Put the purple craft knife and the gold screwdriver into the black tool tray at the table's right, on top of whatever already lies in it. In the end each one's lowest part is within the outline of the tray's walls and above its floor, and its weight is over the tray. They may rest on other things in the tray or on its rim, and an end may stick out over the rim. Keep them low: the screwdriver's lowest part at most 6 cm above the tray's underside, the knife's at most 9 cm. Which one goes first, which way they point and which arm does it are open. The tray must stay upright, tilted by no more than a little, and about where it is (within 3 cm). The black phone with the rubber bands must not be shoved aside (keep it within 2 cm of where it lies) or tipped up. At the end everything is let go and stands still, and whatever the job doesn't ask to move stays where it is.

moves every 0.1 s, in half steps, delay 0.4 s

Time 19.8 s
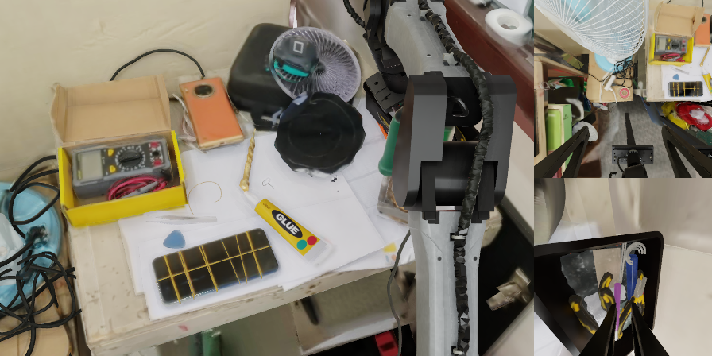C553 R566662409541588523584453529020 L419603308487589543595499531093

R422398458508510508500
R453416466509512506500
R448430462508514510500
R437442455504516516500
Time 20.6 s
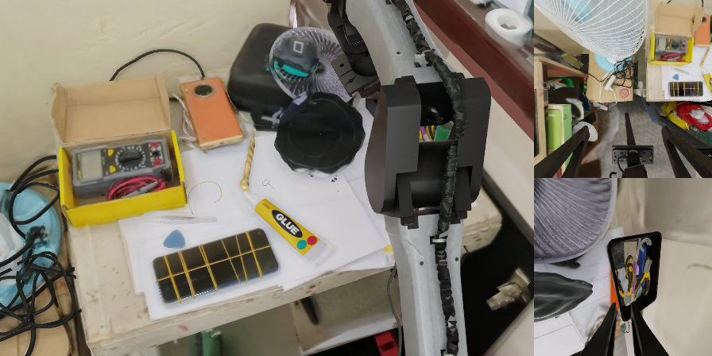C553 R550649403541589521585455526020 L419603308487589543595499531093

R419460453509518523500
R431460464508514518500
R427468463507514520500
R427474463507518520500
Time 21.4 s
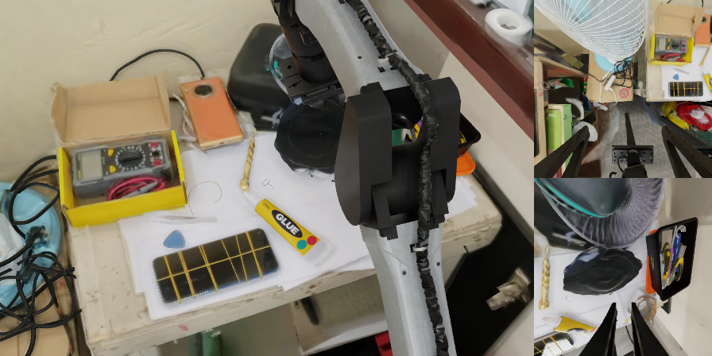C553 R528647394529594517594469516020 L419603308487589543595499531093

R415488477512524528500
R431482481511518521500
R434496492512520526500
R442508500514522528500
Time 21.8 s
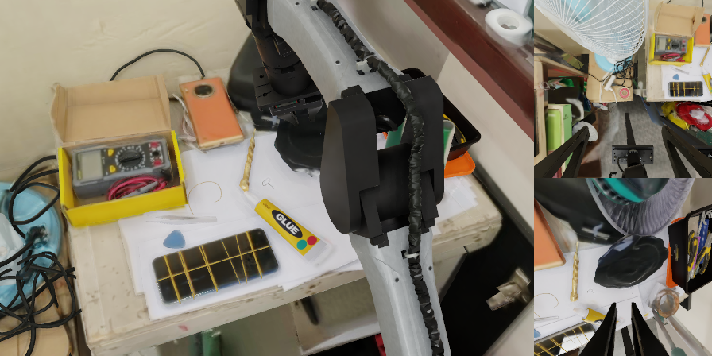C553 R518649389522596515597476509020 L419603308487589543595499531093

R443518504515524531500
R453500507515518524500
R458492512516512520500
R466488514517508516500
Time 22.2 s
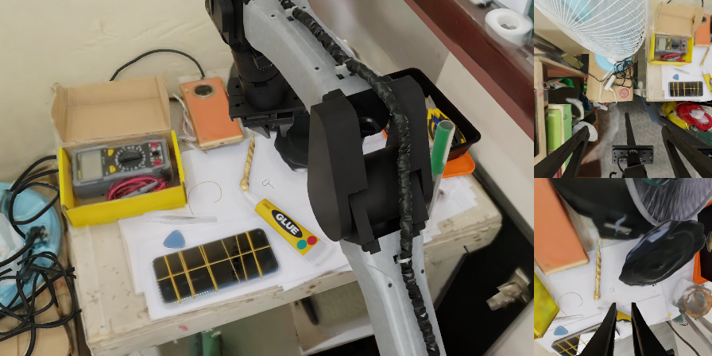C553 R508654386515598514599485500020 L419603308487589543595499531093

R471498507514506512500
R474496504512504509500
R476488506512502509500
R478484507512502509500
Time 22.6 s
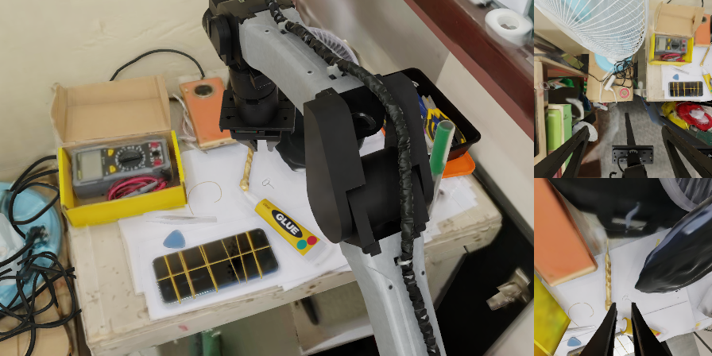C553 R503661386508599514599493491020 L419603308487589543595499531093

R480482505510502509500
R481484503510502509500
R481484501510502509500
R482484500509502506500
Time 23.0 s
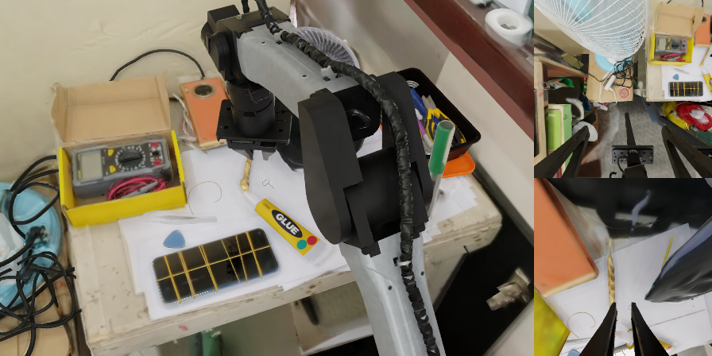C553 R502666387506599515599495489020 L419603308487589543595499531093

R483474502509502506500
R483468504511500507500
R485468502509500504500
R485468501509500504500
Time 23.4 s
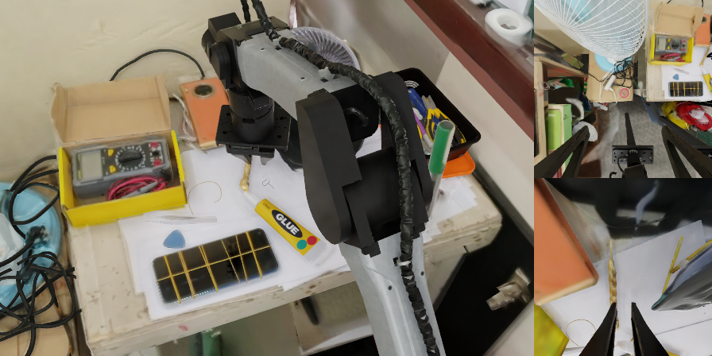C553 R501669387505599515599497488020 L419603308487589543595499531093

R485468501507500504500
R487468501507500504500
R488468499507500504500
R488468499507500504500
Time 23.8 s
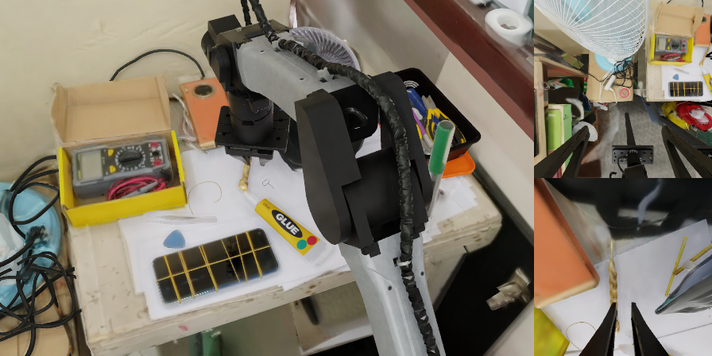C553 R501669387504599516599498487020 L419603308487589543595499531093

R488468499507500504500
R488468499507500504500
R488468499507500504500
R490468500507500504500
R491474502505500503500
R498486501
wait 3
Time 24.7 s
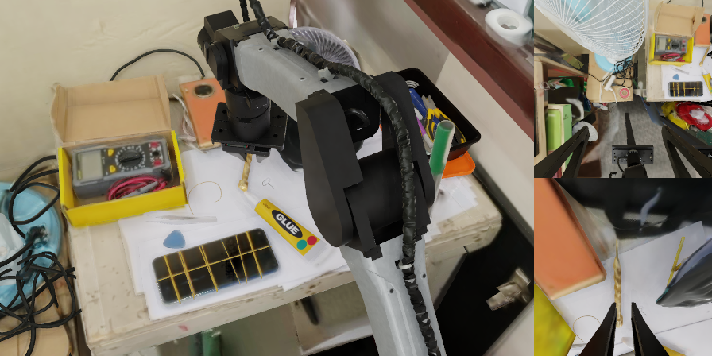C553 R499666387503598519599499487020 L419603308487589543595499531093

R496504501500500500510
R494510500500500500510
R492514500500500500506
R490518500
R490524500
R492526498
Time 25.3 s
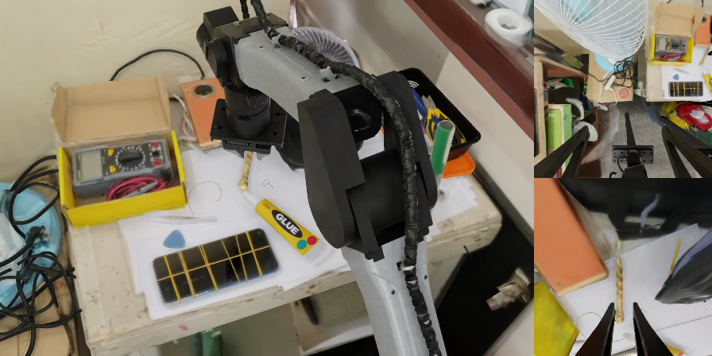C553 R499665387502598520599500487027 L419603308487589543595499531093

R494530499
R497536497
R497538497
R497540497
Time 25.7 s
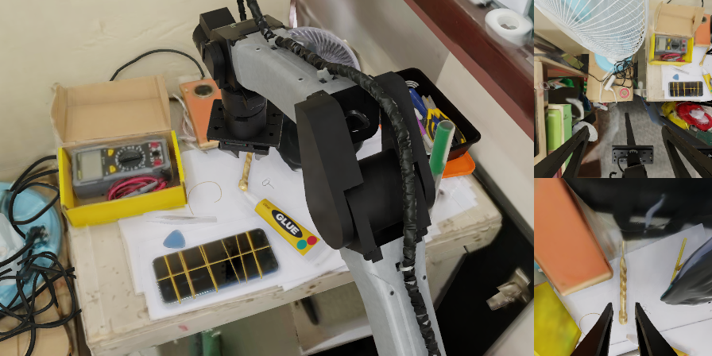C553 R498666387502598521599501487030 L419603308487589543595499531093

R497542497
R499542498
R501546496
R501548496
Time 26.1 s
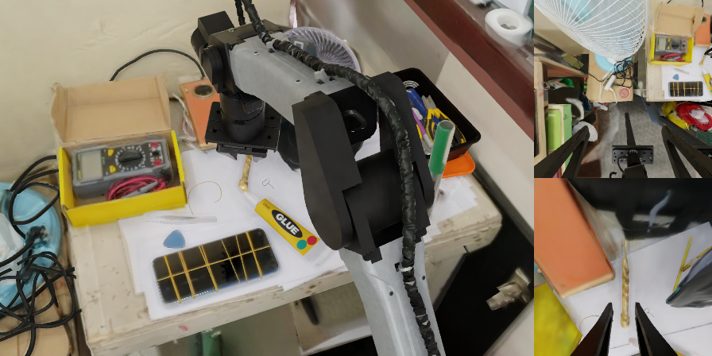C553 R497667387501598521599501487030 L419603308487589543595499531093

R501550496495500497500
R500550498495500497500
R501552496495500497500
R501554494495500497500
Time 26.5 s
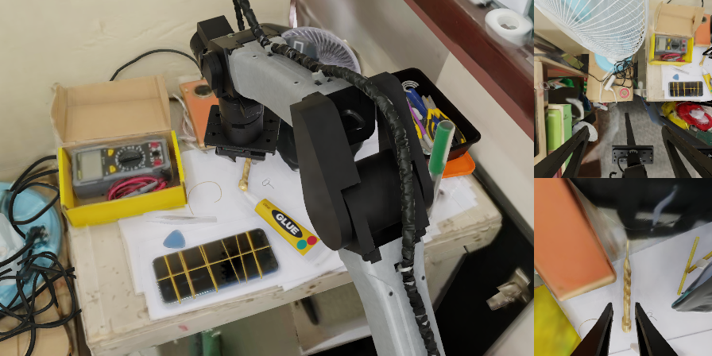C553 R497669387501598522599502487030 L419603308487589543595499531093

R502558492493500494500
R501558496493500496500
R501556496495500497500
R503552495493500494500
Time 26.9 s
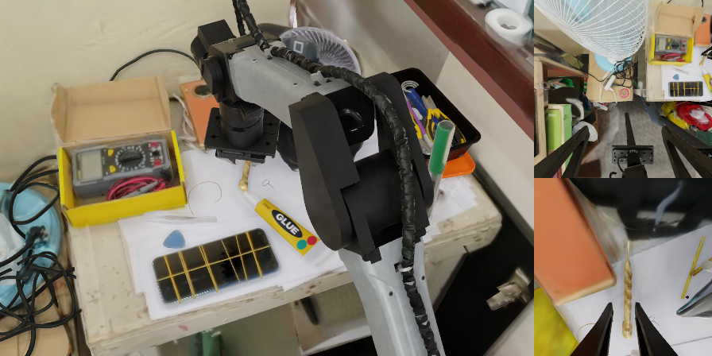C553 R496670388501597523599503487030 L419603308487589543595499531093

R504552493493500494500
R500500500500500500500
hold
hold
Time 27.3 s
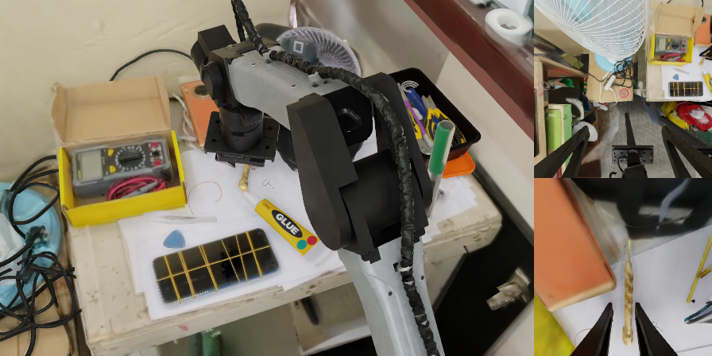C553 R496672388500597523599503487030 L419603308487589543595499531093

hold
R500502500500500500470
R500502500500500500470
R500504500500500500489
R500504500500500500492
R500504500500500500492
R500504500500500500492
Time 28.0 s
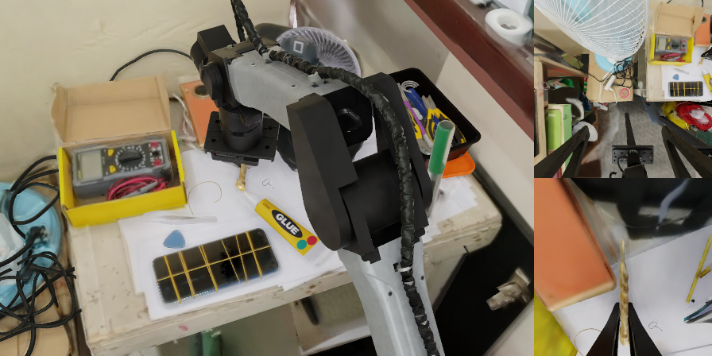C553 R496672388501597523599503487012 L419603308487589543595499531093

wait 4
R504492501500502498492
R508482502503504497492
R509458504504506493492
R511436505506508491492
R507394504505504487492
R502362499504498484492
R531348491501490480492
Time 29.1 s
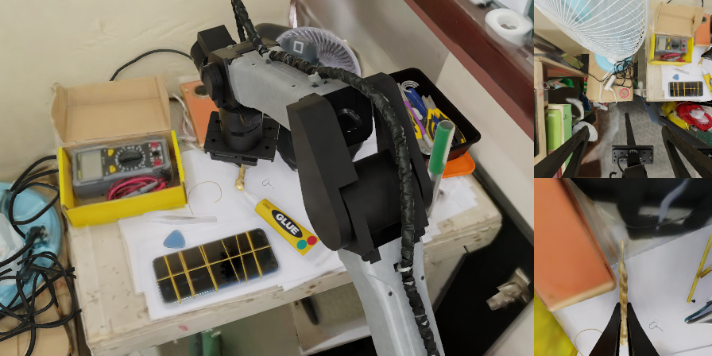C553 R496672388501597523599503486009 L419603308487589543595499531093

R567366478492482473492
R603416468485480468492
R616442473485478469492
R624456483487480470492
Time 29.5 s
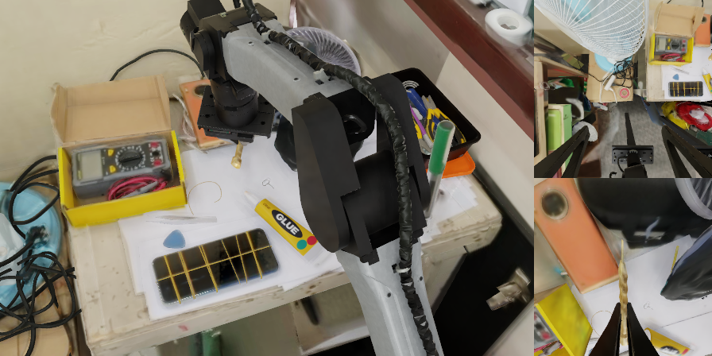C553 R495657390503596528599501485009 L419603308487589543595499531093

R593464490491484477492
R586472495493482478492
R589476499495480480492
R598474504497478479492
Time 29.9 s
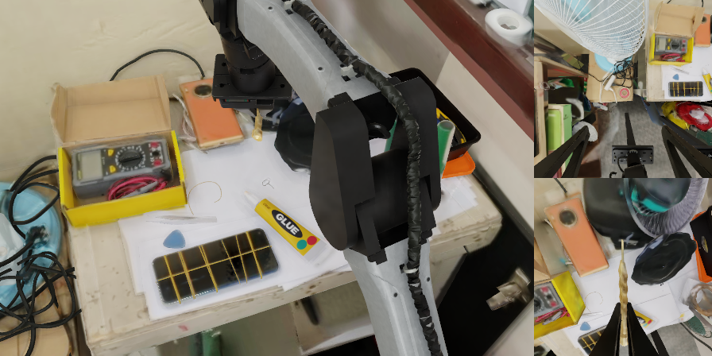C553 R505643388510596526599492494009 L419603308487589543595499531093

R583476504499482481492
R585480513500482482492
R584488517503480480492
R594492519501480480492
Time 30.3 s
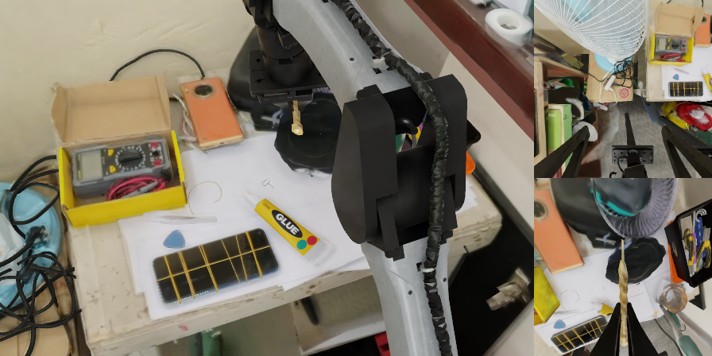C553 R517641388516596523599483501009 L419603308487589543595499531093

R578488519502484482492
R580490526504484483492
R582500527505482481492
R590508527503482478492
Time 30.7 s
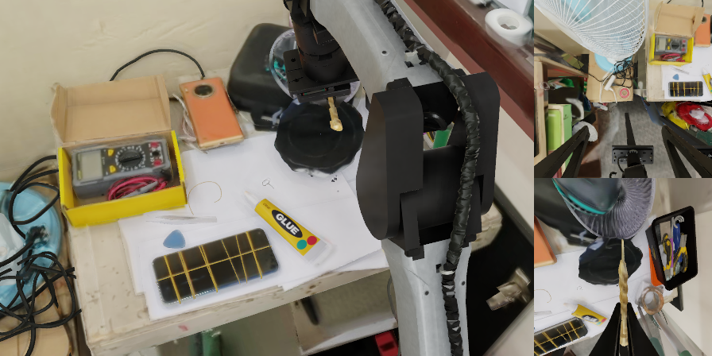C553 R529641389521595523597477509009 L419603308487589543595499531093

R574500525504486483492
R573506528506486483492
R571516530506484483492
R573526528506484483492
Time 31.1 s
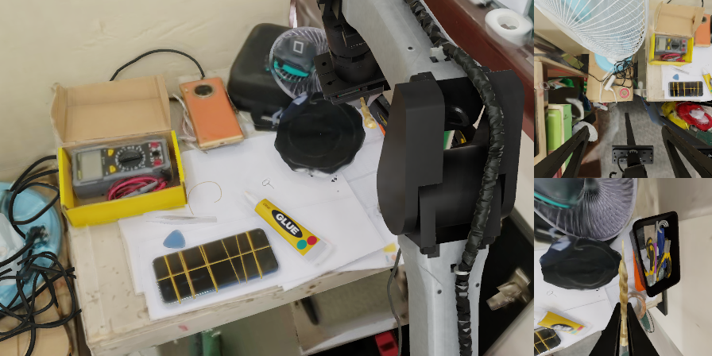C553 R541643392526594523594470515009 L419603308487589543595499531093

R565518529506486483492
R556512532508488485492
R544508531509488488492
R536514528507490489492
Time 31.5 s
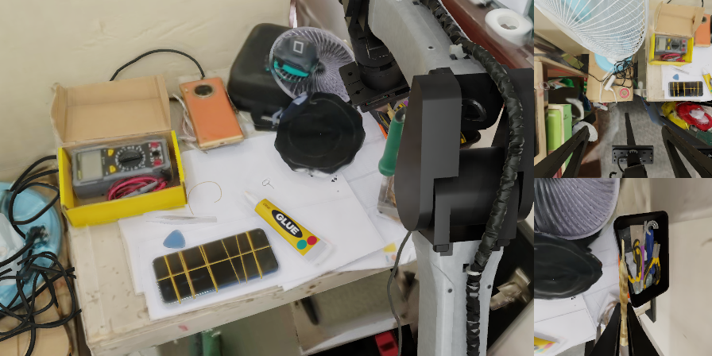C553 R550647394529592525592465520009 L419603308487589543595499531093

R534518521504492491492
R532512520504496491492
R531512516502496492492
R530514514502496492492
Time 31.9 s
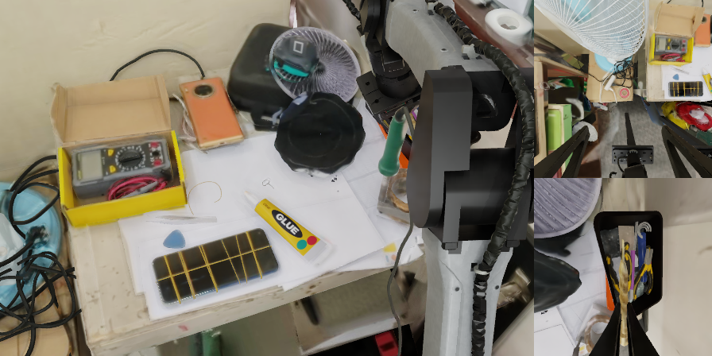C553 R558652397533590528588460525009 L419603308487589543595499531093

R528520511500498492492
R529524509498498493492
R526520511500498494492
R523520508498498493492
